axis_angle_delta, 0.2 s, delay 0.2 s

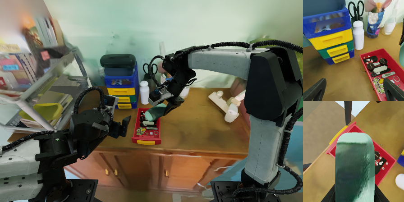R 280 -31 131, -26 45 -85, 78 62 9, 46. L 237 143 149, 89 -29 -36, -34 -94 -8, 92. Camera -90 1 564, 70 2 -72, 2 -100 -1

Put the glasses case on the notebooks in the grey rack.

right position: -1.2 -0.4 2.0; rotation: 0.75 0.61 0.25 2.1; gripper: 0.1
left position: -3.4 -6.5 2.1; rotation: -0.09 -0.18 -0.98 24.7; gripper: 9.3
